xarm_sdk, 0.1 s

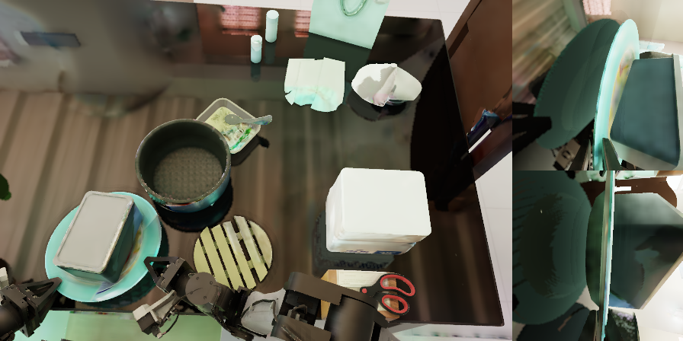R 201 222 52, 47 86 -23, 12 19 97, 7. L 152 416 36, 73 -51 -47, 45 -17 88, 12. Camera 7 13 903, 44 0 -90, 3 -100 2
right.set_servo_cartesian([201.2, 221.5, 52.0, 103.1, -0.9, 151.2])
right.set_gripper_position(67)
left.set_servo_cartesian([152.0, 415.9, 36.1, 118.0, 6.0, 58.3])
left.set_gripper_position(115)

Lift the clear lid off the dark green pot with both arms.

right.set_servo_cartesian([200.8, 217.5, 50.2, 103.0, 1.0, 151.1])
right.set_gripper_position(0)
left.set_servo_cartesian([150.7, 413.5, 31.9, 118.1, 7.5, 58.8])
left.set_gripper_position(48)
